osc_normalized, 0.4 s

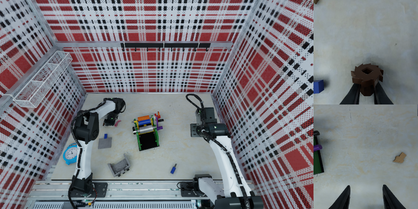R 256 -298 202, 50 1 -87, 1 -100 0, 50. L 414 291 27, 0 54 -84, 100 -2 -1, 20. Camera -124 -71 879, 65 0 -76, 0 -100 0

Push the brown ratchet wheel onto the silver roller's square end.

[0.000, 0.000, 0.000, 0.000, 0.000, 0.000, -0.09, -0.089, -0.073, 0.059, -0.071, 0.078, -0.417, 1.00]
